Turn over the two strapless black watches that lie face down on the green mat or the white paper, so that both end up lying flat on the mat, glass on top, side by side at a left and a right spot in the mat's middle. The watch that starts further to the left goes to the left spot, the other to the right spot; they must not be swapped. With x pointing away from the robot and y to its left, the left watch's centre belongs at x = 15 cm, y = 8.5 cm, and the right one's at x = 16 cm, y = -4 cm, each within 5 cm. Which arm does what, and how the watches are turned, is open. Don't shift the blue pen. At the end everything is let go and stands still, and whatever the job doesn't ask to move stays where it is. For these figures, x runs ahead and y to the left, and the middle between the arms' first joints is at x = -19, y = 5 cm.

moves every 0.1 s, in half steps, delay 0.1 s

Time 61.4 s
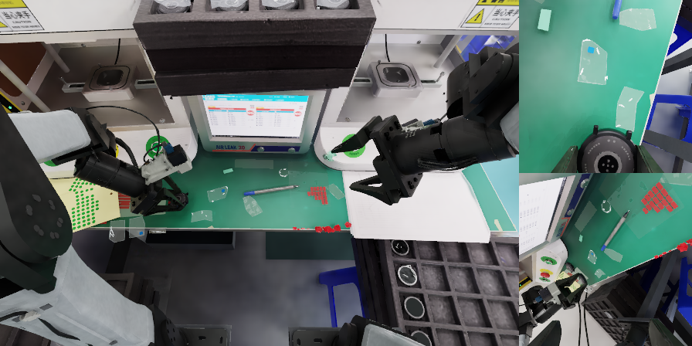C560 R532591303443578525549557433069 L454629305562578500537471411045

R454516508471520538500 L551432518485462471500
R454516510471520538500 L558434516484462469500
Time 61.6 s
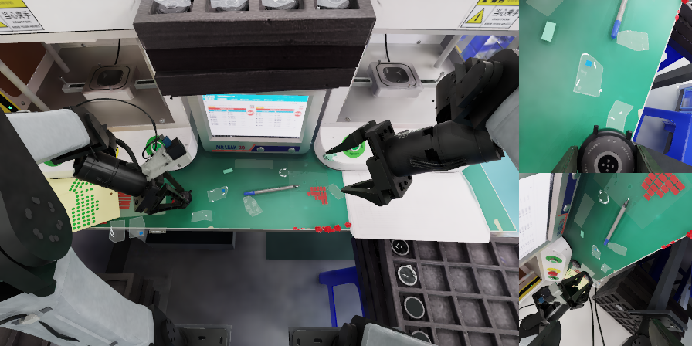C560 R529593303438575522541555427069 L457626305567574502543463417045

R454516508469520537500 L561436513482462468500
R454514508467520537500 L565440505478462465500
